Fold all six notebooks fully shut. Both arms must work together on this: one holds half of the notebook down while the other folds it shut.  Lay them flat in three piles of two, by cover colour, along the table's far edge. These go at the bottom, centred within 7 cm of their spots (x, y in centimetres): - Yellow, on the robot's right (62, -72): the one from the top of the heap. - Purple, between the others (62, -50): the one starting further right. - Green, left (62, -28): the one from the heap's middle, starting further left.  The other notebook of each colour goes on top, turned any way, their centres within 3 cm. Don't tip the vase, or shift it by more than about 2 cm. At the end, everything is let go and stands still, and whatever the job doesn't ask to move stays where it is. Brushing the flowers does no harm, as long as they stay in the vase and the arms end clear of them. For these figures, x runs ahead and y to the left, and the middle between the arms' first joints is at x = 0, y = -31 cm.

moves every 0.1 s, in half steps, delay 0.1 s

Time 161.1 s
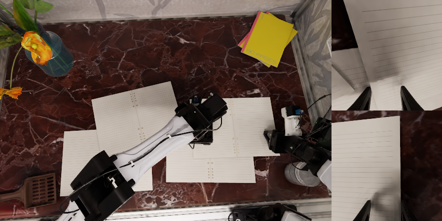C574 R594689283488586550599514500034 L527689279524597496597476496042

R472502496499496516488 L504500502
R458500495499492516500 L506500502
R458500493499492514500 L512498497498500500500
R458500493499492514500 L517496491494500504500
R460502493499492514500 L525492492
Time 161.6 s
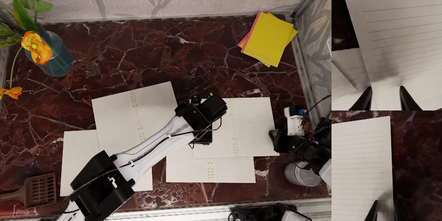C574 R595689284489586550599514498024 L527689279522597495598478497041

R462502494499492514500 L531490492
R464502494499492514500 L533482492
R466504494499492514500 L536474494502502494500
R466504494499492514500 L544458503507502486500
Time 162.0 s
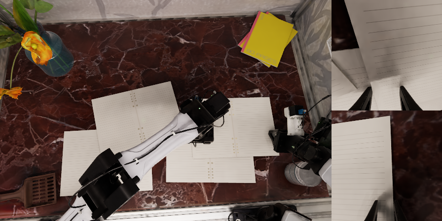C574 R595689284489586550599514498024 L527689279517598492598483497041

R466504494499492514500 L551444511513502481500
R466504494499492514500 L563426520524500471500
R466504494499492514500 L572408529536500464500
R466504494499492514500 L572406529538500462500
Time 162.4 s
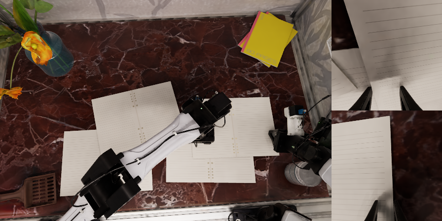C574 R595689284489586550599514498023 L527689279516599494599484497041

R466504494499492514500 L572402529541502460500
R466504494499492514500 L576396531543500457500
R466504494499492514500 L578392535547500455500
R466504494499492514500 L580386535551500453500
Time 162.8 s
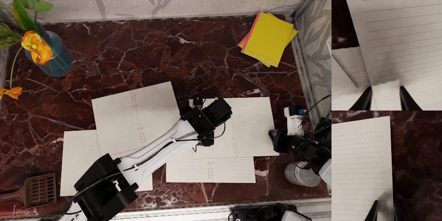C574 R595689284489586550599514498023 L527689279518598504598482495041

R466504492499492514500 L580382533551500453500
R466504494499492514500 L580378531553500451500
R466504492499492514500 L580376529551500451500
R466504492499492514500 L580374529551502451500
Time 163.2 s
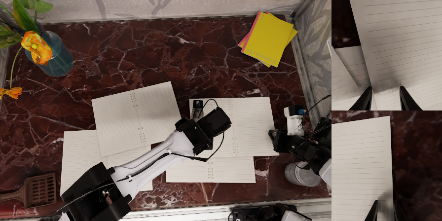C574 R595689284489586550599514498023 L527688279521596518598480491041

R466504492499492514500 L580374527551504451500
R466504492499492514500 L581374525551506451500
R466504492499492514500 L581372523551506451500
R466504492499492514500 L577372521549504451500
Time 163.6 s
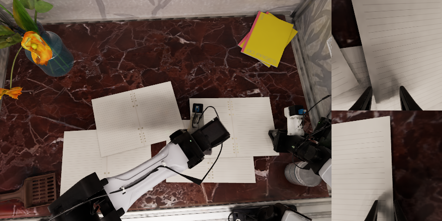C574 R595689284489586550599514498023 L527687279525592531597478487041

R466504492499492514500 L573376519547500453500
R466504492499492514500 L569382516543492455500
R466504492499492514500 L563386516537482456500
R466504492499492514500 L561396516535478458500
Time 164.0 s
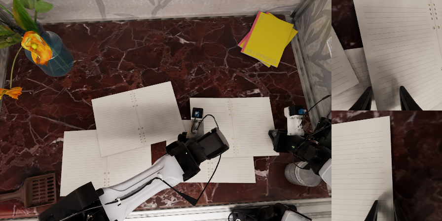C574 R595689284489586551599514498023 L527686278526586543597478487041

R466504492499492514500 L559404514533476460500
R466504492499492514500 L561412512529476460500
R466504492499492514500 L562418508525476459500
R466504492499492514500 L564412506519478455500
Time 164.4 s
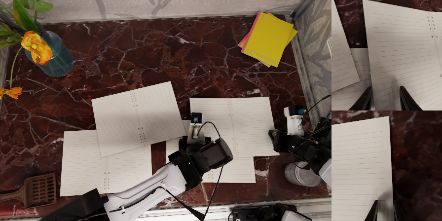C574 R595689284489585551599514498023 L527684278522581554597477495041

R468504492499492514500 L564406504513480449500
R470504492499492514500 L564400506511482447500
R470504492499492514500 L564394508509484446500
R470502492499492512506 L562412506509488454500
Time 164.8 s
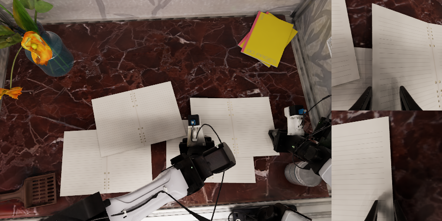C574 R595689284488585551599515498023 L528684278520579558596471505041

R470502492497492510506 L560430504508494460500
R472502492497492510500 L560428506508498462500
R475504490498492508500 L558428508510498465500
R475504490498492508500 L558428508510500465500
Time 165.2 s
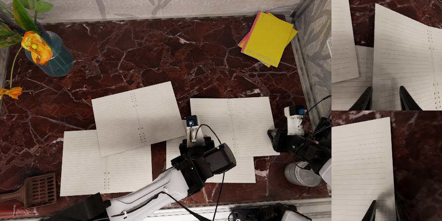C574 R594689284487585551599516499029 L528684278520579558595469508041

R475504490498492508500 L558428508510500465500
R477504491498494508500 L558428506510500467500
R477504491498494508500 L558428508510500467500
R477504491498494508500 L558430508510500467500
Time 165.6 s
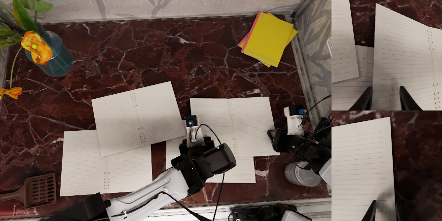C574 R594689284487585551599516499029 L528683278520579558595469509041

R477504491498494508500 L558430508510502467500
R477504491498494508500 L556430508510502469500
R477504491498494508500 L556430508510504469500
R477504491498494508500 L556432508510504469500
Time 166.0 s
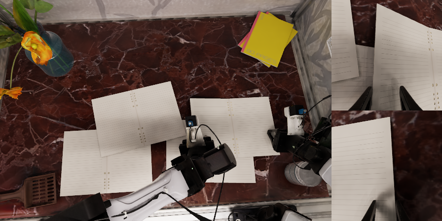C574 R594689284487585551599516499029 L528683278520579558594469510041

R477504491498494508500 L556430508510504469500
R477504491498494508500 L556430508510504469500
R477504491498494508500 L558430508510504469500
R477504491498494508500 L558430508510504469500
R477504491498494508500 L556430508510504469500
R500500500500500500500 L500500500500500500500
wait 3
R486502495500496504500 L528438504508496474500
R473504490497492510500 L554378507515492451500
R473504490498492508500 L554376507513488447500
R475504490498494508500 L554382507511484445500
R477504491498494508500 L548412507505486450500
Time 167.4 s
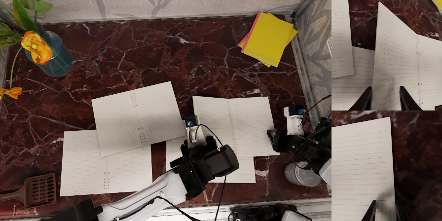C574 R591689284483584551598519502029 L535673277533571562586451511040

R495506492 L517450509498486466500
R506506494 L499466516498490476500
R506506494 L497468518498494476500
R508506495 L491472521498498476500
